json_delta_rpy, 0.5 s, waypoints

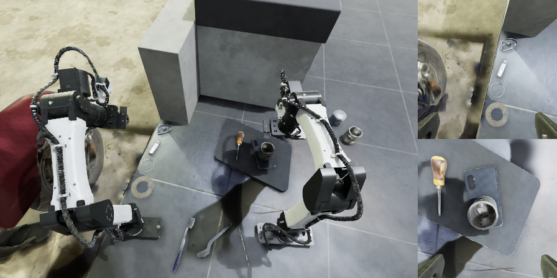R 311 -245 202, 16 2 -99, 3 -100 -2, 94. L 272 327 327, 50 1 -86, 0 -100 0, 94. Camera -144 -11 906, 52 3 -85, 5 -100 -1

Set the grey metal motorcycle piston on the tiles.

{"right": {"position": {"x": 11.7, "y": 17.9, "z": -72.4}, "rotation": {"roll": -1.3, "pitch": 9.2, "yaw": -2.0}}}
